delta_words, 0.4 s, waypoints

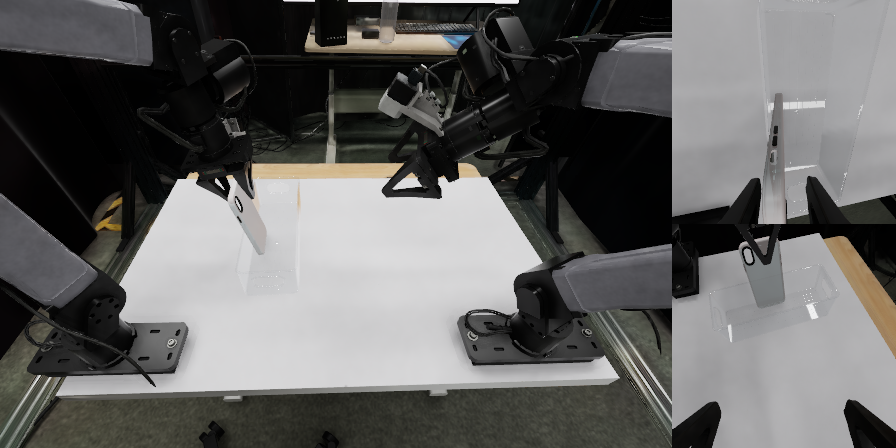R 93 275 398, -74 66 16, 23 2 97, 92. L -162 342 420, 22 98 3, 97 -22 5, 34. Camera 473, 1 70 71, 100 -1 0

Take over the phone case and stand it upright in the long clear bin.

R near 1 tipright 1 open 1 L left 4 up 17 near 1 tipaway 0 open 13
